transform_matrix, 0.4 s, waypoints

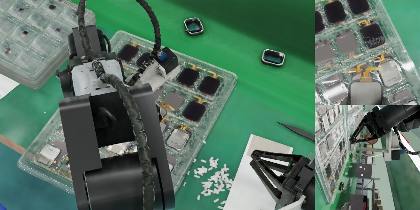R 253 81 122, 12 99 -4, -7 5 100, 24. L 264 292 84, 57 -20 -80, -34 -94 0, 34. Camera -201 -10 864, 50 31 -81, 53 -85 0
right matrix: -0.990 -0.073 0.124 0.253 0.121 0.048 0.991 0.081 -0.079 0.996 -0.039 0.122; gripper: 0.024
left matrix: 0.749 -0.343 0.567 0.264 -0.275 -0.939 -0.205 0.292 0.603 -0.003 -0.798 0.084; gripper: 0.034

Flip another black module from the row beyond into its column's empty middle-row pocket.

right matrix: -0.989 -0.073 0.125 0.253 0.122 0.048 0.991 0.081 -0.079 0.996 -0.039 0.122
left matrix: 0.784 -0.028 0.620 0.275 -0.058 -0.998 0.029 0.336 0.618 -0.058 -0.784 0.072; gripper: 0.023
